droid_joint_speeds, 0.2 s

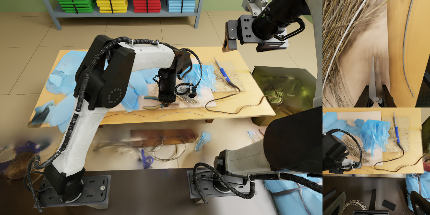R joints -12 77 99 -84 -6 -10, 275 -269 321, 46 1 -89, 0 -100 -1, 94. L joints -43 134 106 -62 0 52, 325 -79 21, 1 1 -100, -99 10 -1, 19. Camera -108 -19 586, 59 -5 -81, -6 -100 2

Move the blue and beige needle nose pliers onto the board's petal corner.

[0.00, 0.00, 0.00, 0.00, 0.00, 0.00, 0.00, 0.03, -0.07, 0.24, -0.34, 0.00, 0.01, 1.00]
